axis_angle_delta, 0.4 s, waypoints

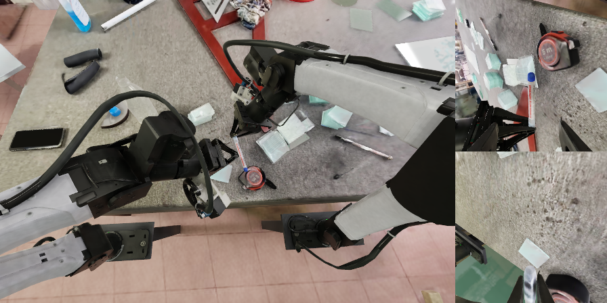R 274 -53 105, -16 51 -85, 14 -84 -53, 12. L 180 -21 148, 22 -73 -64, -17 62 -77, 56. Camera 45 -8 557, 36 -4 -93, -5 -100 2

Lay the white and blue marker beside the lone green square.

right position: -0.1 1.3 1.6; rotation: 0.75 -0.29 0.60 4.1; gripper: 0.0
left position: 0.3 -2.0 -1.8; rotation: 0.19 0.30 -0.93 1.4; gripper: 5.6
